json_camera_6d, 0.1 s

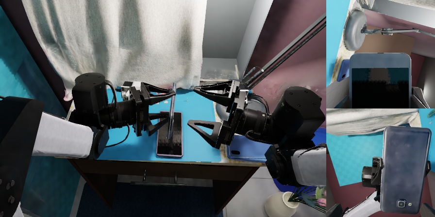R 72 -1 494, -93 -27 23, -6 76 65, 94. L 14 -7 551, 94 -17 30, 5 -78 -62, 68. Camera 581, -1 -59 -81
{"right": {"position": [0.072, -0.001, 0.494], "rotation": [0.356, -0.594, 0.722, -0.059, 0.756, 0.652], "gripper": 0.094}, "left": {"position": [0.014, -0.007, 0.551], "rotation": [-0.336, -0.601, 0.725, 0.055, -0.781, -0.622], "gripper": 0.068}}

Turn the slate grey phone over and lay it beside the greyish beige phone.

{"right": {"position": [0.093, 0.021, 0.511], "rotation": [0.467, -0.400, 0.789, -0.045, 0.880, 0.473], "gripper": 0.095}, "left": {"position": [-0.013, -0.006, 0.557], "rotation": [-0.454, -0.676, 0.581, 0.178, -0.707, -0.684], "gripper": 0.057}}
